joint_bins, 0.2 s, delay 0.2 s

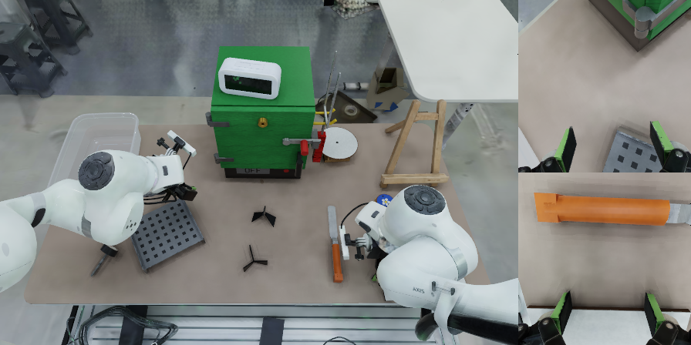R joints 31 -28 -9 -169 -8 141 -62, 292 -290 2, 0 1 -100, 100 3 0, 86. L joints -17 -17 -3 -156 -1 171 15, 482 227 100, 48 -18 -86, -55 -82 -13, 87. Camera 1 -1 867, 56 1 -83, 1 -100 -1

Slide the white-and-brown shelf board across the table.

120 123 122 125 122 126 120 255 128 128 128 128 128 128 128 254
